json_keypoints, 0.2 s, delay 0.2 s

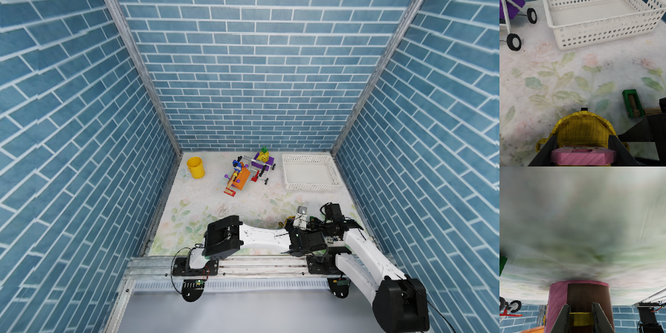R 142 -210 40, 21 53 -82, -95 32 -3, 22. L 159 -153 123, 77 -25 -58, -31 -95 1, 48. Camera -138 74 864, 65 -1 -76, -1 -100 1
{"right": {"points": [116.8, -273.3, 138.9, 161.7, -216.5, 40.9, 121.9, -202.9, 39.6]}, "left": {"points": [66.7, -122.5, 192.8, 148.9, -185.2, 123.0, 169.7, -120.5, 122.4]}}

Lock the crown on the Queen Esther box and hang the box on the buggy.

{"right": {"points": [116.4, -273.1, 138.8, 154.6, -213.9, 40.4, 124.6, -203.7, 40.0]}, "left": {"points": [63.9, -120.1, 188.9, 147.1, -178.6, 118.5, 165.8, -121.1, 118.7]}}
